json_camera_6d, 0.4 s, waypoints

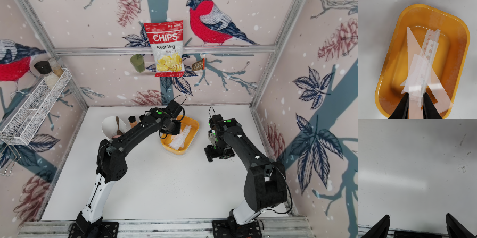R 182 189 845, 1 66 75, 97 -17 14, 74. L -27 61 949, 20 27 94, 97 8 -23, 18. Camera 892, -1 -65 -76
{"right": {"position": [0.182, 0.189, 0.845], "rotation": [-0.222, -0.735, 0.641, 0.975, -0.174, 0.138], "gripper": 0.074}, "left": {"position": [-0.027, 0.061, 0.949], "rotation": [0.138, -0.959, 0.247, 0.970, 0.081, -0.230], "gripper": 0.018}}

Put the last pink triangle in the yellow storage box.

{"right": {"position": [0.182, 0.189, 0.845], "rotation": [-0.219, -0.734, 0.643, 0.975, -0.176, 0.132], "gripper": 0.075}, "left": {"position": [-0.020, 0.096, 1.008], "rotation": [0.197, -0.922, 0.333, 0.970, 0.133, -0.204], "gripper": 0.006}}
